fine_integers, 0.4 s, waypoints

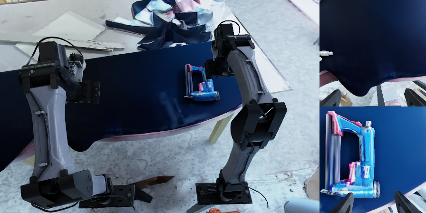R 424 -226 220, 36 -10 -93, 2 -99 12, 63. L 276 273 296, 44 0 -90, -2 -100 -1, 92. Camera -118 22 831, 54 -1 -84, -2 -100 0
42422,-22575,21998,29811,636,5456,6274,27638,27313,29616,-30564,404,-7134,9200

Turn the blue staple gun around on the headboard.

49364,-21674,15662,29197,912,5698,6202,27637,27313,29617,-30564,404,-7134,9200
